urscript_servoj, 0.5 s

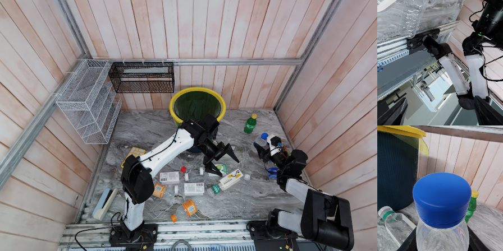R joints -18 72 19 45 -43 -16, 345 -297 185, 90 42 -9, 43 -88 18, 51. L joints -46 111 108 -68 59 -62, 182 -95 258, -49 -71 -50, 32 -68 66, 82. Camera -121 69 891, 63 -2 -77, -3 -100 0
servoj([-0.3185, 1.2596, 0.3243, 0.7936, -0.7536, -0.2869]) # right
rq_move(112) # right
servoj([-0.8037, 1.9379, 1.8769, -1.1942, 1.0224, -1.0768]) # left
rq_move(24) # left

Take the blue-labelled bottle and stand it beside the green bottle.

servoj([-0.1156, 1.7672, 0.6522, 0.8865, -0.1276, -0.0333]) # right
rq_move(132) # right
servoj([-0.9197, 1.7211, 1.5764, -1.4027, 0.4725, -0.3606]) # left
